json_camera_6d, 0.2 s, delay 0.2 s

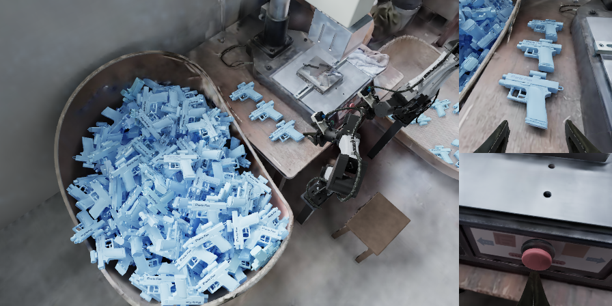R 609 -216 1525, -60 -12 79, 61 -71 35, 0. L 352 -101 1405, -67 -27 69, 64 -68 36, 62. Camera 1319, 0 -46 -89
{"right": {"position": [0.609, -0.216, 1.525], "rotation": [-0.524, -0.689, -0.500, 0.605, -0.715, 0.351], "gripper": 0.000}, "left": {"position": [0.352, -0.101, 1.405], "rotation": [-0.373, -0.682, -0.629, 0.638, -0.681, 0.360], "gripper": 0.062}}

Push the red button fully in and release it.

{"right": {"position": [0.605, -0.217, 1.528], "rotation": [-0.525, -0.688, -0.501, 0.603, -0.716, 0.352], "gripper": 0.000}, "left": {"position": [0.352, -0.101, 1.405], "rotation": [-0.374, -0.681, -0.629, 0.638, -0.681, 0.358], "gripper": 0.062}}
